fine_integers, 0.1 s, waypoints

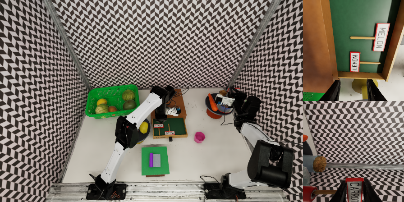R 459 -394 275, 100 1 -8, 8 -2 100, 25. L 368 10 133, 4 -4 -100, -100 -5 -4, 41. Camera -111 55 892, 63 1 -77, 0 -100 -2
45875,-39421,27543,12784,12647,11876,2470,36783,1048,13343,-22685,21650,-891,4076

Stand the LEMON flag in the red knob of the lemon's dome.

45427,-39397,29377,11961,12176,12222,0,36789,964,13422,-22736,21685,-1026,4068
